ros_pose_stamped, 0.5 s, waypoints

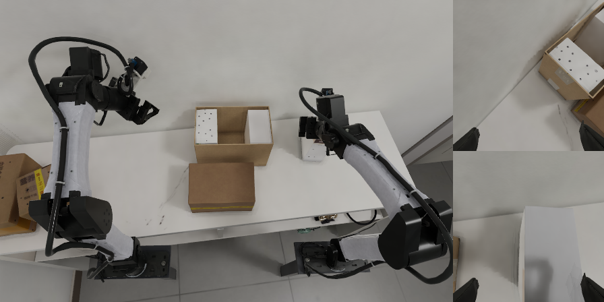R 388 -275 197, 66 -17 -73, -11 -99 13, 90. L 396 258 309, 48 -44 -75, -66 -75 2, 91. Camera -83 45 920, 46 -3 -89, -3 -100 2
right_pose: {position: {x: 0.3884, y: -0.2754, z: 0.1969}, orientation: {x: 0.930, y: -0.028, z: 0.358, w: 0.081}}
right_gripper: {position: 0.0903}
left_pose: {position: {x: 0.3958, y: 0.2580, z: 0.3087}, orientation: {x: 0.877, y: -0.328, z: 0.325, w: 0.130}}
left_gripper: {position: 0.0910}

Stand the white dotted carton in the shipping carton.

right_pose: {position: {x: 0.3775, y: -0.3098, z: 0.1930}, orientation: {x: 0.925, y: -0.042, z: 0.377, w: 0.023}}
right_gripper: {position: 0.0918}
left_pose: {position: {x: 0.3958, y: 0.2580, z: 0.3088}, orientation: {x: 0.877, y: -0.328, z: 0.325, w: 0.130}}
left_gripper: {position: 0.0918}
